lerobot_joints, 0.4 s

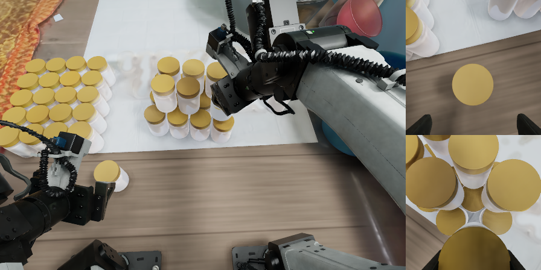R joints 11 82 70 -47 -12 -21, 342 -74 184, 45 31 -84, 58 -82 1, 55. L joints 37 38 36 -63 26 45, 165 213 126, 56 -13 -82, -23 -97 -1, 83. Camera 50 -3 550, 46 -4 -89, -4 -100 2
{"right_j1.pos": 11.3, "right_j2.pos": 81.8, "right_j3.pos": 69.7, "right_j4.pos": -47.1, "right_j5.pos": -12.4, "right_j6.pos": -20.5, "right_grip.pos": 59, "left_j1.pos": 37.4, "left_j2.pos": 37.9, "left_j3.pos": 35.6, "left_j4.pos": -63.5, "left_j5.pos": 26.2, "left_j6.pos": 45.0, "left_grip.pos": 88}

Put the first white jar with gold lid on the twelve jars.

{"right_j1.pos": 11.7, "right_j2.pos": 82.2, "right_j3.pos": 70.6, "right_j4.pos": -46.4, "right_j5.pos": -13.0, "right_j6.pos": -20.2, "right_grip.pos": 45, "left_j1.pos": 37.2, "left_j2.pos": 37.1, "left_j3.pos": 34.6, "left_j4.pos": -62.5, "left_j5.pos": 25.6, "left_j6.pos": 44.4, "left_grip.pos": 88}
